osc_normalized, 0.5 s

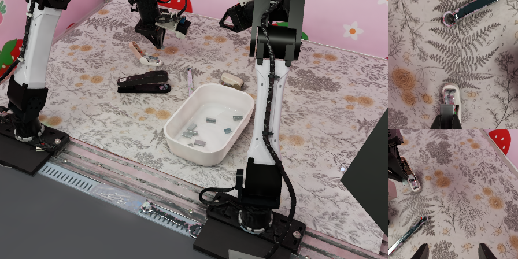R 489 -27 174, 23 79 -57, 95 -30 -2, 48. L 419 167 88, 17 -9 -98, -98 -7 -17, 11. Camera -535 -444 795, 65 34 -69, 45 -89 -2

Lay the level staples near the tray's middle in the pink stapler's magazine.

[0.000, 0.000, 0.000, 0.000, 0.000, 0.000, 0.01, 0.068, 0.164, -0.089, 0.049, 0.035, 0.097, 0.81]
